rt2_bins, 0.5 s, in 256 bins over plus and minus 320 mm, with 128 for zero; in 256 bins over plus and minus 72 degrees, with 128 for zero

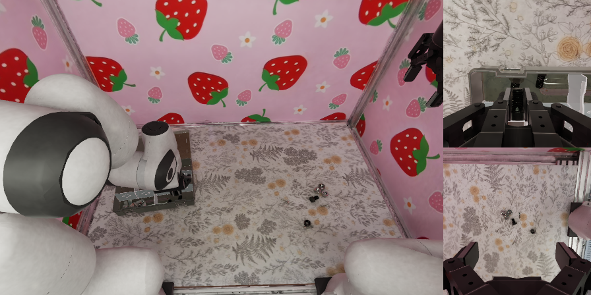R 321 -385 519, 0 0 -100, -100 -1 0, 85. L 342 228 85, 0 0 -100, -13 99 0, 13. Camera -114 53 866, 64 0 -77, -2 -100 -2

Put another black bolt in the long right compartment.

0 128 128 128 128 128 128 0 128 128 118 128 128 128 177
